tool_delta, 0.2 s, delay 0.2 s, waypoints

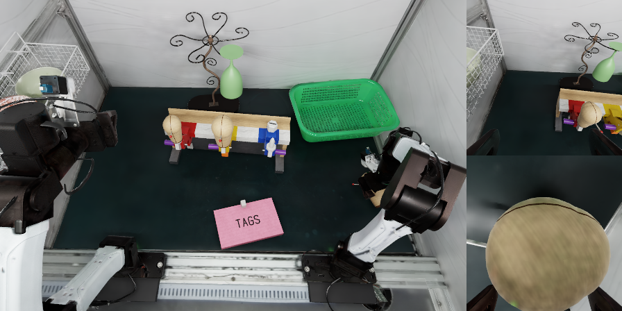R 483 807 381, 21 97 -9, 95 -19 25, 88. L -301 439 384, 1 36 93, 100 -5 1, 85. Camera 861, 0 84 54, 100 0 0

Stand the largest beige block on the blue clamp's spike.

R503501519501500500501 L500500500500499501501
